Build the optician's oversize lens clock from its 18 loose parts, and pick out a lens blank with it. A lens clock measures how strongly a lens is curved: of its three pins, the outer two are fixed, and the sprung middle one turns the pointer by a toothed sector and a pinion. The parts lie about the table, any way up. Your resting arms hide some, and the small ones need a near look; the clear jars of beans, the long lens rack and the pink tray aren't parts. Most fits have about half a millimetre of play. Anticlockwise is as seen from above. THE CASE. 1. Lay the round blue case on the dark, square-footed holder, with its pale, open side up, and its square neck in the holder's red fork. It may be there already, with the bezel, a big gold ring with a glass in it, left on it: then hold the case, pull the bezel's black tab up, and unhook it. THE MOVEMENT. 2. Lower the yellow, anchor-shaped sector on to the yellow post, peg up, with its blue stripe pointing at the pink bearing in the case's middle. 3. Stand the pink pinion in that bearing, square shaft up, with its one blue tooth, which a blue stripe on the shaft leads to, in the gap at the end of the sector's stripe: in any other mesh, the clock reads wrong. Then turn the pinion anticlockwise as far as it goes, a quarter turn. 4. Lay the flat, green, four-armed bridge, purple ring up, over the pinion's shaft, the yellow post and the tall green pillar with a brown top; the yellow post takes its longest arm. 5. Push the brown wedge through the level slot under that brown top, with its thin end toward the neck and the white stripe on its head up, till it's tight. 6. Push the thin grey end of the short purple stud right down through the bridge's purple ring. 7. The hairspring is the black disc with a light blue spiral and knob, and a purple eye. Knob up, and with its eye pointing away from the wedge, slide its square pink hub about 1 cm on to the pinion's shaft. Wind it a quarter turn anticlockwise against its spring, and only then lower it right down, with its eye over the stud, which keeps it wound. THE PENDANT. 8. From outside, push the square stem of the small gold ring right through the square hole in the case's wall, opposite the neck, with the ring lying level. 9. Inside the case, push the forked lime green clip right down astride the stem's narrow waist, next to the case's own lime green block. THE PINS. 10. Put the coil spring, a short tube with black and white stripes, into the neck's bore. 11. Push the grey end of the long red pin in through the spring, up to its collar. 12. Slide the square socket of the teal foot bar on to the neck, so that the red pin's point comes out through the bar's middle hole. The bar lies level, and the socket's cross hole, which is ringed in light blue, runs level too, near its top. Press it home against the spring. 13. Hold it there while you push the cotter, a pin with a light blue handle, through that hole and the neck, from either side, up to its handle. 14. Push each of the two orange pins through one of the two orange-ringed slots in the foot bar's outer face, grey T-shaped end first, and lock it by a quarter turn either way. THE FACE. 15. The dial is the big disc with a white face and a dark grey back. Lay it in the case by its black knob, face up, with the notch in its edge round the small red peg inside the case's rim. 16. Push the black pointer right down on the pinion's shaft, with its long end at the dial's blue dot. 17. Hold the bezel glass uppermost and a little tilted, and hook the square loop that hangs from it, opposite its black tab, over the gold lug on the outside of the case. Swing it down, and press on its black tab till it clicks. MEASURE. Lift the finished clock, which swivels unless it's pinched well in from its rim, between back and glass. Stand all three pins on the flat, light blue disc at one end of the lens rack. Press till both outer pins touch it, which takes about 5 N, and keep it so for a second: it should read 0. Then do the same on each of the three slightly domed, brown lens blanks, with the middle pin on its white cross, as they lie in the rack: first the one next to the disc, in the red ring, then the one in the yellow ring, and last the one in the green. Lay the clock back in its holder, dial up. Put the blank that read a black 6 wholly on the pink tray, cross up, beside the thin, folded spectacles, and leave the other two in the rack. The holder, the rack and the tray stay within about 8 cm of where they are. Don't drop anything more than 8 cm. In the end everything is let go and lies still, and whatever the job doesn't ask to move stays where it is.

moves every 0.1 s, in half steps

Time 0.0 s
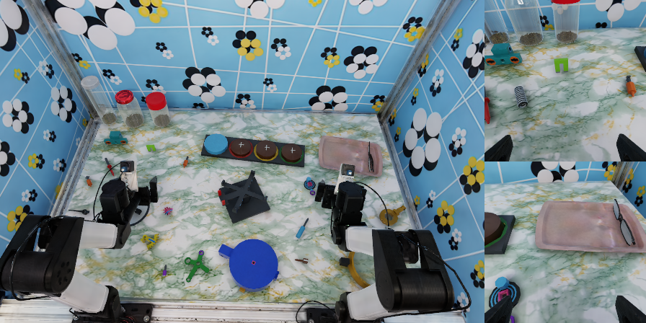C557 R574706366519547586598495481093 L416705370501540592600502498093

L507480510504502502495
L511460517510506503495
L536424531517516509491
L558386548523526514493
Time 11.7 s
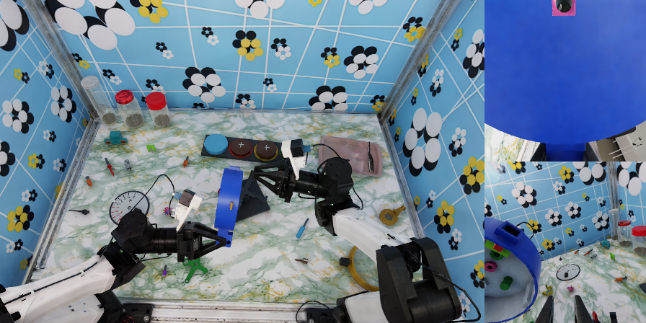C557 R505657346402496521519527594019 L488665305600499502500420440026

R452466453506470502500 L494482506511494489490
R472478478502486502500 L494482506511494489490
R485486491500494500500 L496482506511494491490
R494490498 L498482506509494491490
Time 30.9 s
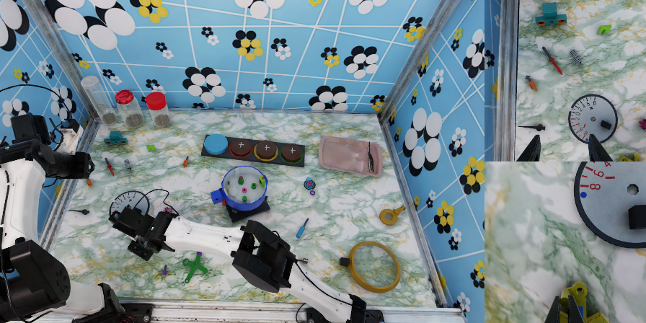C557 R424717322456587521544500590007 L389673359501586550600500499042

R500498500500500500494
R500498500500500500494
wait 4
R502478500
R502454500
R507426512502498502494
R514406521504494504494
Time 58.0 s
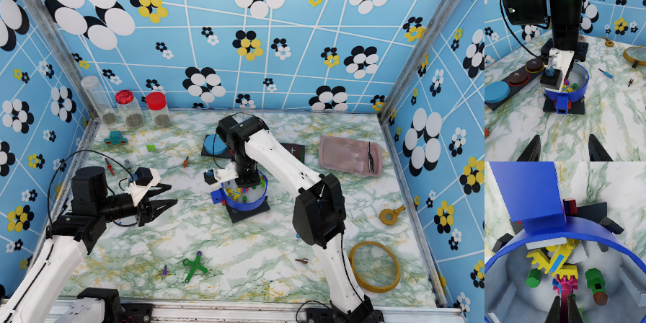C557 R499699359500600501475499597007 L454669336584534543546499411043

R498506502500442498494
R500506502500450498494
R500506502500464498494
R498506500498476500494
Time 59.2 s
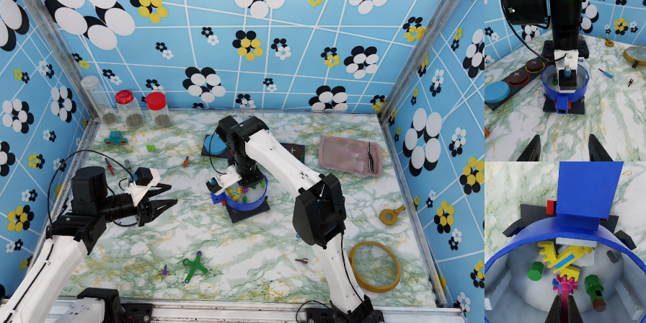C557 R499699359500600501451499587007 L454669336584534543546499411043

R500504498
R500504500
R500504498
R500502500
hold
R500500500500500500514
R500500500500500500509
R500500500500500500507
R502496498
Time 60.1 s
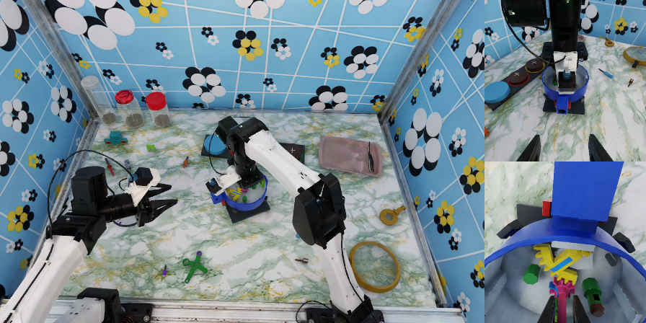C557 R499700360499600502451498587016 L454669336584534543546499411043

R502494498
R502494496
R502494498
R502492498
R502492498
R502494498
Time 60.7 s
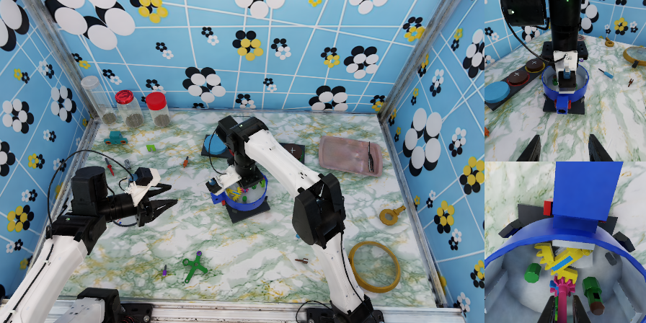C557 R499699360500600501450499587016 L454669336584534543546499411043

R502496498
hold
hold
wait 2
R500476502504502504500 L503516486492494507500
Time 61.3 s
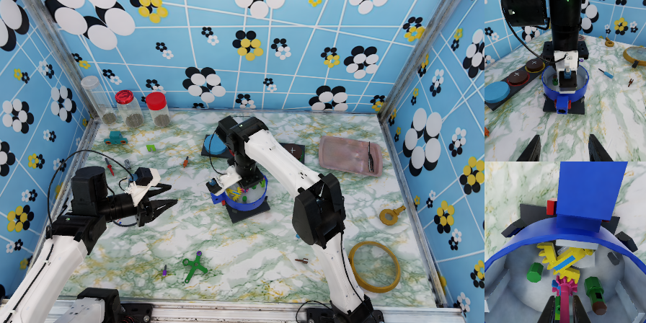C557 R499699360500600501451500587016 L454669336583534543546500411043

R500452500506502506500 L506530471483488515500
R500426500511502507500 L512560445466474531500
R500404500513500509500 L512590425449462542500
R522398498507512519500 L506618415436450553494
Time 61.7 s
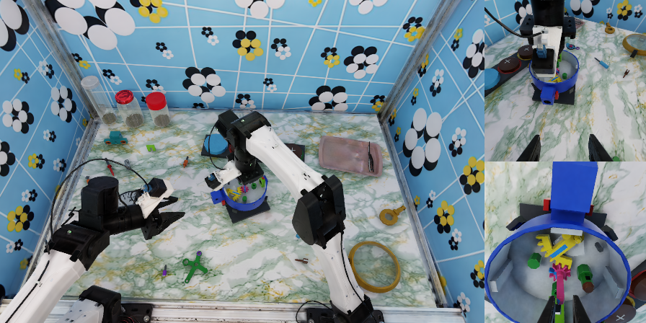C557 R499692361497600504451495587016 L460673326577548543550498413042

R546398497502522530500 L490638417428438562494
R581412490492542549500 L478644419427430568494
R605424488485556565500 L470638422431424573500
R607436478486562579500 L466622428439422573500
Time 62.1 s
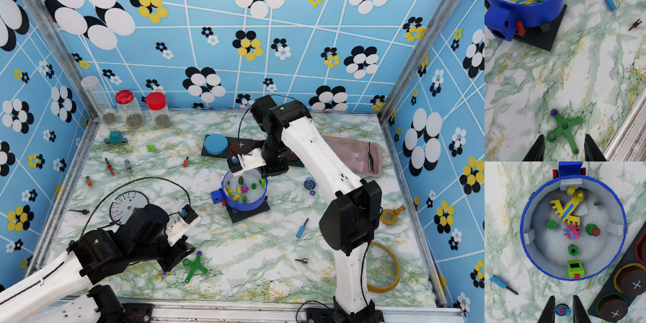C557 R515681359480598501474493596016 L465692309548582530566488426035

R587438477493564589500 L467610432445424570500
R568440465501560596500 L466594448458432557500
R557436460510558600500 L469582460469444546500
R550440448516554601500 L472560478484460529500
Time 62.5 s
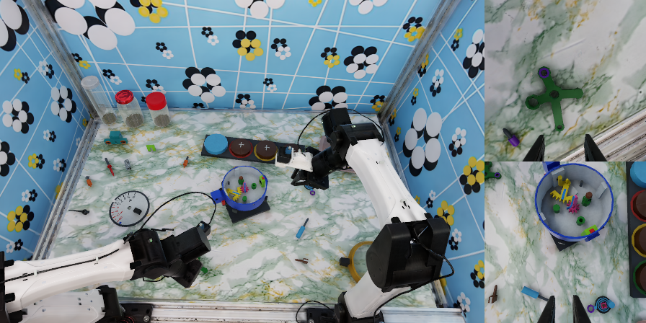C557 R534676350445583511515497599016 L464707300516597517585495448035

R548438442524552600500 L479548492491472519500
R534446441529544594500 L482530497497484510500
R524452442533536586500 L482522499501490508500
R507456459533522570500 L480518500501494508500
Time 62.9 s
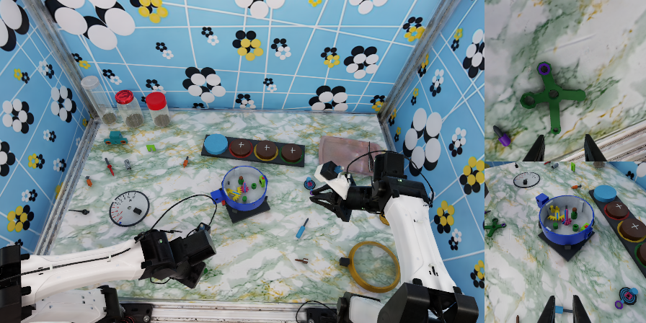C557 R544674337424554537545502589016 L465709299513598516589495455035

R502462470530512554500 L476520498501494510500
R495464488525502536500 L474518496499496512500
R494470496520498523500 L474520496499496512500
R492474503515496515500 L478516496499498510500
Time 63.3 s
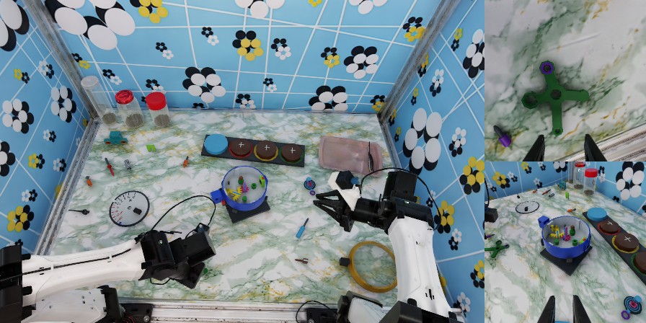C557 R544671335419539544549503587016 L463711299511598516590497456035

R492482501513496509500 L482512497499498508500
R494486498511498507500 L488506497500498506500
R494488498511498507500 L492502499
R496490498508498505500 L494502498
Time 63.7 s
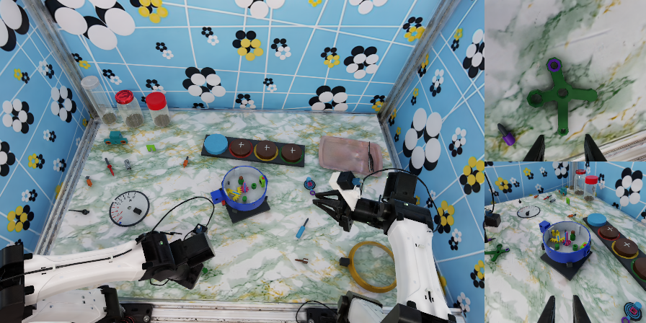C557 R544670335418535545548502588016 L462712300509598517590499457035

R498492500506498504500 L498502498
hold
hold
hold
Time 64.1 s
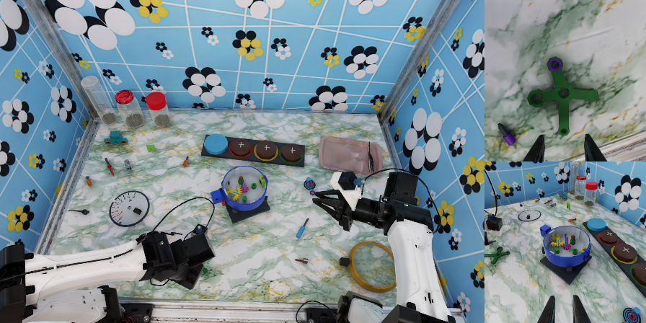C557 R543669335417533545548501588016 L462712299508598516590499457035

hold
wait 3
L500514502
L500526504
L500528504
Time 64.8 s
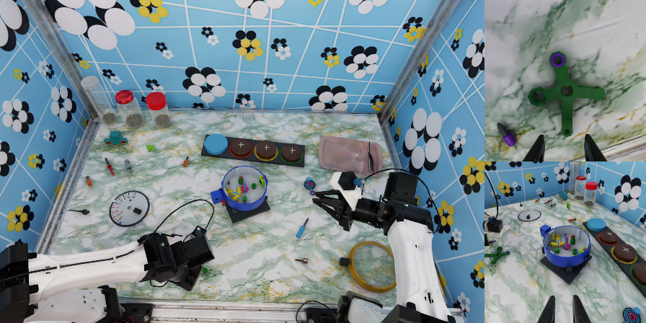C557 R543669335417533545548501588016 L461714299507599516590501457035

L511524509
L517518511502502494500
L517518513502502494500
L513516511
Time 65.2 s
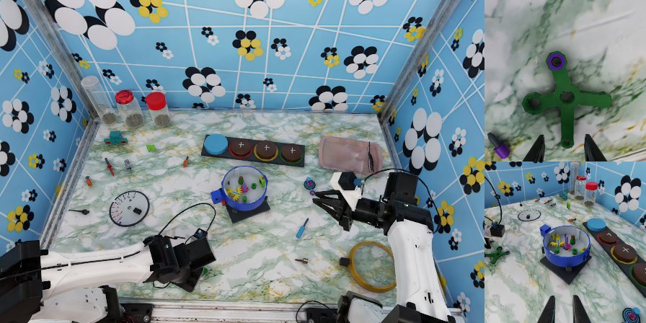C557 R543669335417533545547500588016 L460718299505599515590502457035

L513514511502502494500
L513514511502502494500
L513516511
L513512509
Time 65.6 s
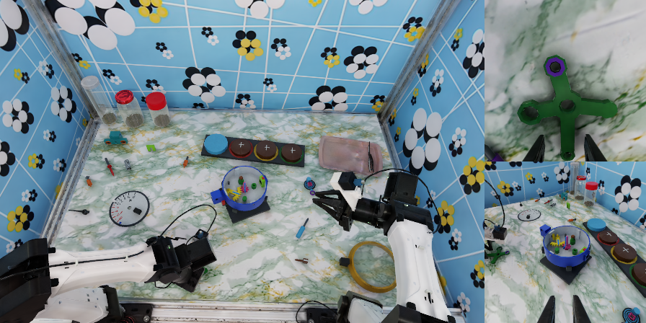C557 R543669335417533545547500588016 L461721299505599515590502457035

L513506507
L513500507
L511498507
L508498505
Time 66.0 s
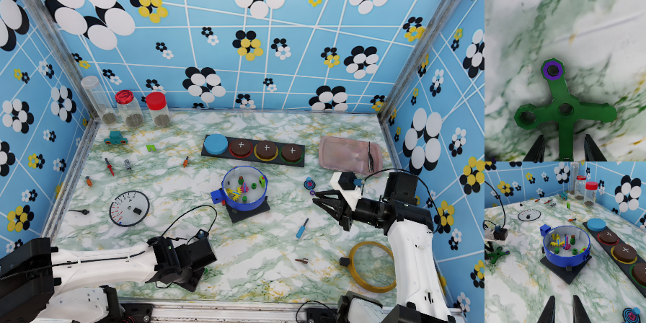C557 R543669335417533545547500588016 L461721300506599515590501457035

L508500505
L506500506
L504500504
hold
